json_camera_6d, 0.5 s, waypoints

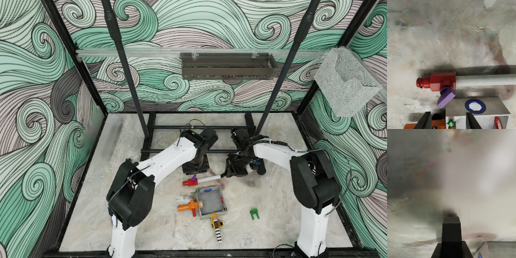R 158 205 880, -38 64 67, 21 77 -61, 14. L 5 178 804, 0 55 84, 98 -15 10, 33. Camera 844, 1 -63 -78
{"right": {"position": [0.158, 0.205, 0.880], "rotation": [0.902, 0.088, 0.422, 0.209, 0.767, -0.607], "gripper": 0.014}, "left": {"position": [0.005, 0.178, 0.804], "rotation": [-0.178, -0.823, 0.540, 0.984, -0.148, 0.099], "gripper": 0.033}}

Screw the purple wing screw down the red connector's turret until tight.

{"right": {"position": [0.160, 0.204, 0.881], "rotation": [0.907, 0.085, 0.412, 0.204, 0.768, -0.607], "gripper": 0.000}, "left": {"position": [0.003, 0.190, 0.808], "rotation": [-0.173, -0.769, 0.615, 0.985, -0.136, 0.108], "gripper": 0.034}}
